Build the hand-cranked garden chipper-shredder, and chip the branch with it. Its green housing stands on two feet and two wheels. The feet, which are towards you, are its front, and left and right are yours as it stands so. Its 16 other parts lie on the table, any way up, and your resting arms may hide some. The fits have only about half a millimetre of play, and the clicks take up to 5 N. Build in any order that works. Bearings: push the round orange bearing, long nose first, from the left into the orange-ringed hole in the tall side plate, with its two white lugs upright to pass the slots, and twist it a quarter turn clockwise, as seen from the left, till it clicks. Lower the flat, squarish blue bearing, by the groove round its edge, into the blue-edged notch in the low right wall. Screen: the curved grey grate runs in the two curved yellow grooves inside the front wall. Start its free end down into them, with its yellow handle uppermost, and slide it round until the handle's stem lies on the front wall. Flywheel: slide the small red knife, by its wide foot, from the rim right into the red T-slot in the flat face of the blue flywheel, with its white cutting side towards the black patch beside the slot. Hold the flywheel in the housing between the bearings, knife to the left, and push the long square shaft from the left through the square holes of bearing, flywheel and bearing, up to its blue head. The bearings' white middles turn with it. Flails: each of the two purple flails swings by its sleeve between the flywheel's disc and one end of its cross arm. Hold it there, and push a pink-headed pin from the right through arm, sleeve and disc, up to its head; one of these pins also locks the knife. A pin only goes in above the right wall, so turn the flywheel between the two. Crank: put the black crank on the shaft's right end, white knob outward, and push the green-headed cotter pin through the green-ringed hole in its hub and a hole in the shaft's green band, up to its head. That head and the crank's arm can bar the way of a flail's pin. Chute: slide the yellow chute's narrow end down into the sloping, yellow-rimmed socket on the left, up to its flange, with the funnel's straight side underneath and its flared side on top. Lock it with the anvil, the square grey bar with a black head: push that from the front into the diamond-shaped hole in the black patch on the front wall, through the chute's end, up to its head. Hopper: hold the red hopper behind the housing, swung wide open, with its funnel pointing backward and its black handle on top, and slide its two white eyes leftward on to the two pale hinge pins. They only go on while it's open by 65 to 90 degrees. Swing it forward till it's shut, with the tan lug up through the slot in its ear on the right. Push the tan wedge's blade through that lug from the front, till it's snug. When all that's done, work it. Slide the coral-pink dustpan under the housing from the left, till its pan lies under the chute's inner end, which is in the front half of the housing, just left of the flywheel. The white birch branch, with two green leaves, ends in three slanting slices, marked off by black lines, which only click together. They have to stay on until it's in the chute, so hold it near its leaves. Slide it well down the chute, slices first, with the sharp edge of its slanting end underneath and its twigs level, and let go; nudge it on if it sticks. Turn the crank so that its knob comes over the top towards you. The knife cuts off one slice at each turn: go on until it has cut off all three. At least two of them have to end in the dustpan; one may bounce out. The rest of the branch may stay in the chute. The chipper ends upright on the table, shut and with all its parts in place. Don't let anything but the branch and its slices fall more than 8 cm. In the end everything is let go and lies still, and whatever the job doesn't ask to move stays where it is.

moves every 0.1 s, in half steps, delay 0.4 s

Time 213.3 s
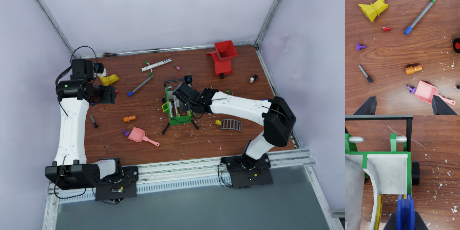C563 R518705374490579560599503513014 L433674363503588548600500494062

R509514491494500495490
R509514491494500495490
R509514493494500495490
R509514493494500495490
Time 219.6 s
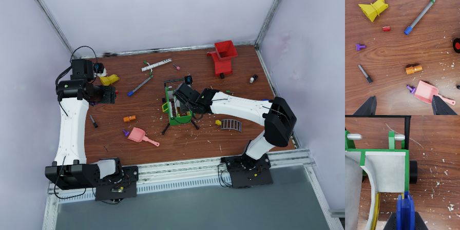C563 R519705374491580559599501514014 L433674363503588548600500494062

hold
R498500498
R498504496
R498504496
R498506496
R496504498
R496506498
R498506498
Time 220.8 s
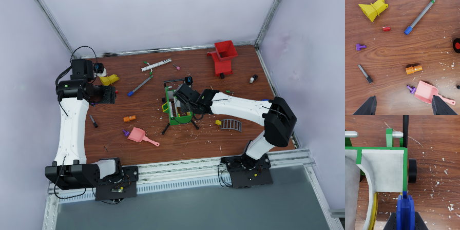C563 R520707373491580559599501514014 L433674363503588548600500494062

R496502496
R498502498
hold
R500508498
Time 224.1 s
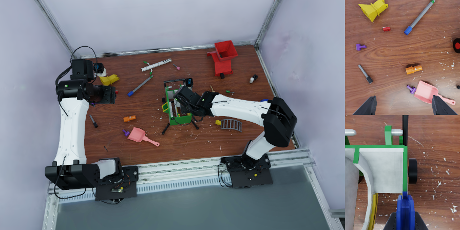C563 R520708374491579561599501513014 L433674363503588548600500494062

R509522487489498493490
R509522487489498491490
R509522487489498491490
R509522487489498493490
R509522487487498493490
R509522487487498493490
R509522487489498493490
R509522487489498491490
R509522487489498491490
R509522487489498493490
R507518491488498495490
R505512492490498495490
R501508492492498497490
R499502494494498499490
R499508492492496497490
R501512490490496495490
R503516486490496495490
R505520484489496493490
R507524485487496493490
R510528483485496491490
R510526483485496491490
R512526483487496491490
R512526483487496491490
R512526483487496491490
R512526483487496491490
R512526483487496491490
R512526483487496491490
R512526483487496491490
R510526483487496491490
R510526483487496491490
R510526483487496491490
R512526483487496491490
R512526483487496491490
R512516483487496491490
R510506483487496491490
R510496483487496491490
R510484483487496493490
R509474485488496495490
R509466485490496495490
R509466485492496495490
R509472485494496497490
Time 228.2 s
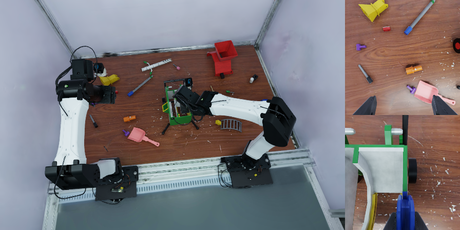C563 R520708373492580560599500513014 L433674363503588548600500494062

R509478485494498497490
R507480487
R507480487
R507482487
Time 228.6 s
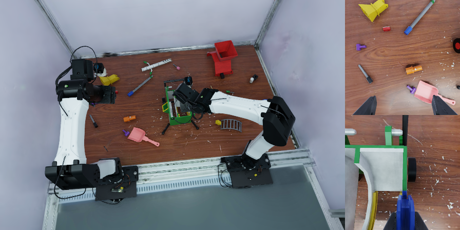C563 R520706373493581558599499513014 L433674363503588548600500494062

R507484489
R508484497
R506484501
R505484507506502501490
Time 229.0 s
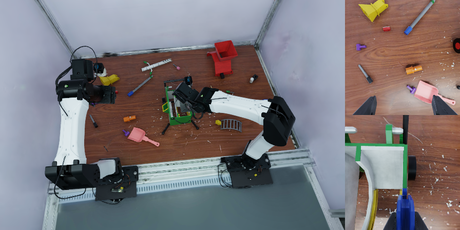C563 R520706372493583555599499515014 L433674363503588548600500494062

R503484510508502501490
R503486510508502501490
R503488510506502501490
R501492510506502501490
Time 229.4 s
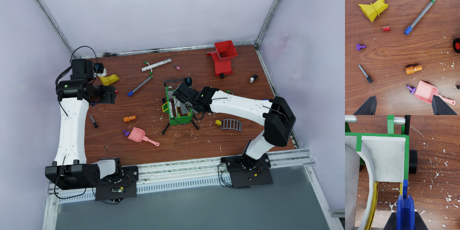C563 R520706370493585553599499516014 L433674363503588548600500494062

R497496510
R489496509504500504490
R487496509503500506490
R487498507501500506490
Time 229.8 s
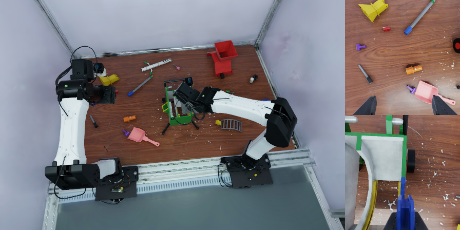C563 R522705369494584554599497516014 L433674363503588548600500494062

R489498507
R491500505
R494500501
R494502499
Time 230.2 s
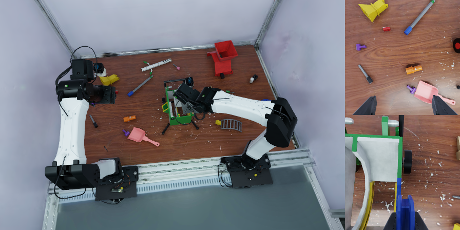C563 R522704370494583555599497515014 L433674363503588548600500494062

R496504498
R498506498
R498506496
R498506496
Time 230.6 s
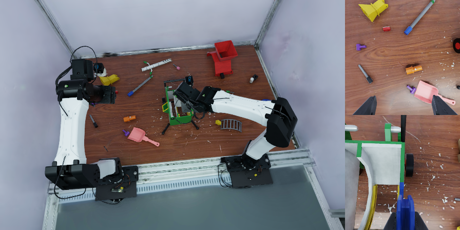C563 R521704371493583556599498515014 L433674363503588548600500494062

R498506496
R498506498
R500504498
hold
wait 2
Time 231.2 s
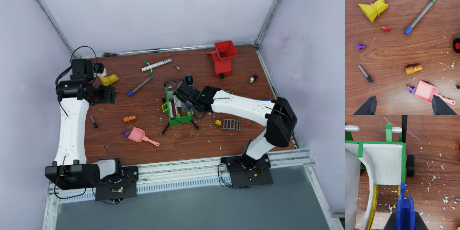C563 R521704371493583555599499515014 L433674363503588548600500494062

R499502506502502500490
R499502512504504502490
R499502512504504502490
R499502516506504503490
R498504518508504505490
R501504516508504503490
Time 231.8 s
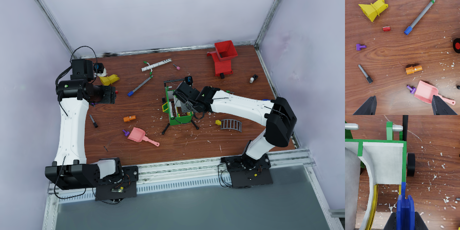C563 R520704371493583555599499515014 L433674363503588548600500494062

R503506512506504501490
R507508507
R512510505
R512510505502504496490
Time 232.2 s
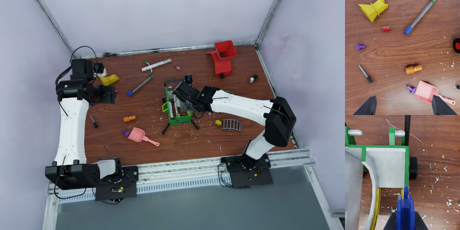C563 R519704373490582557599502514014 L433674363503588548600500494062

R512510505502504496490
R512510503
R508506503
R504502502
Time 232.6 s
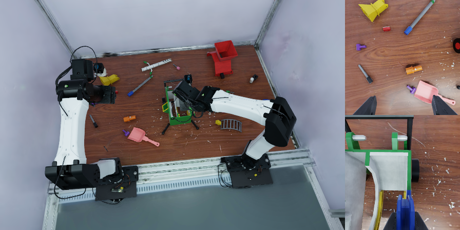C563 R518703373490581557599503514014 L433674363503588548600500494062

hold
hold
hold
hold
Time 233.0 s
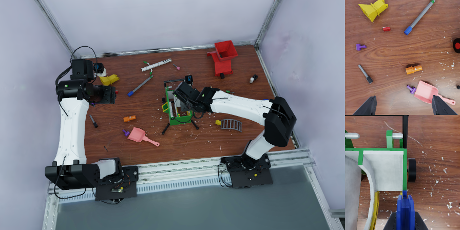C563 R520705373492581558599501513014 L433674363503588548600500494062

R498500498502498500490
R496502496506498501490
R496502496
R496502496
R496498496
R496498496
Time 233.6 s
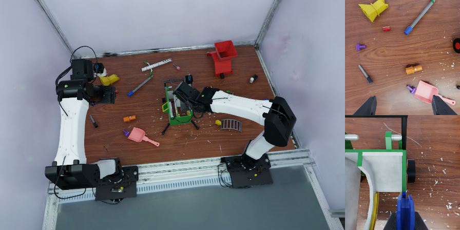C563 R520705374492580559599500512014 L433674363503588548600500494062

R496500496
R496500496
R496500496
R496500498
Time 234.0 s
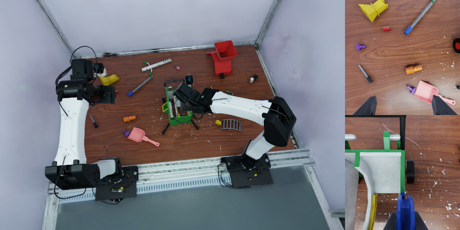C563 R520706374493580560599500512014 L433674363503588548600500494062

hold
hold
hold
hold
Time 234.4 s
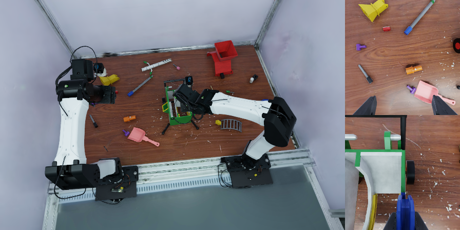C563 R520706374493579561599500512014 L433674363503588548600500494062

hold
hold
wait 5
R502496498498500502490
R504496500
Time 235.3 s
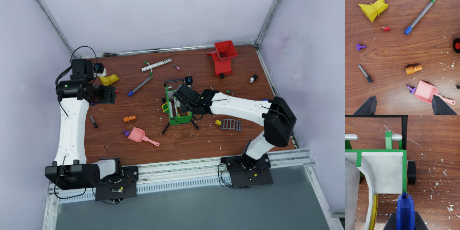C563 R520706374492579561599500513014 L433674363503588548600500494062

R502496500
hold
hold
hold
hold
